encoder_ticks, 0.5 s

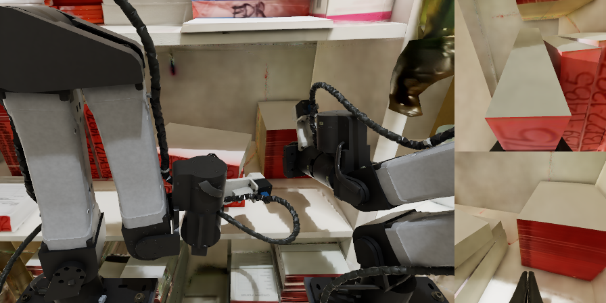R joints 24 47 4 28 10 2, 278 -137 137, 94 23 -26, 24 -97 1, 3. L joints -76 97 9 83 -75 88, 214 38 138, 100 -2 -3, -2 8 -100, 32. Camera -244 3 424, 87 0 -49, 0 -100 -1
2321,2588,2091,2370,2157,2074,3,1181,3153,2146,2988,1197,3054,32

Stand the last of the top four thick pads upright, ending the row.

2321,2588,2091,2370,2157,2074,4,1177,3135,2146,3039,1176,3077,0
